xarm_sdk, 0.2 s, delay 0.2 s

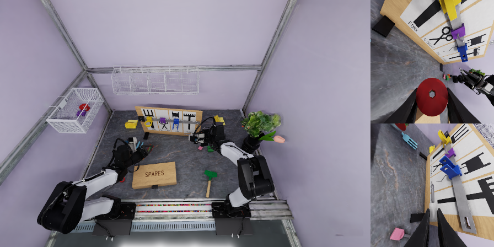R 387 -121 151, 52 73 -44, 72 -9 69, 13. L 315 152 118, 72 -57 -39, 0 -57 82, 48. Camera -120 -66 886, 63 0 -77, -1 -100 -1
right.set_servo_cartesian([386.6, -121.2, 150.7, 122.6, -34.7, 124.3])
right.set_gripper_position(123)
left.set_servo_cartesian([314.8, 152.4, 117.9, 115.2, -24.4, 40.8])
left.set_gripper_position(435)

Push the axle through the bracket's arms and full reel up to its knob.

right.set_servo_cartesian([405.5, -113.2, 178.4, 108.4, -24.5, 134.1])
right.set_gripper_position(54)
left.set_servo_cartesian([339.9, 106.1, 149.6, 106.3, -12.8, 49.7])
left.set_gripper_position(373)
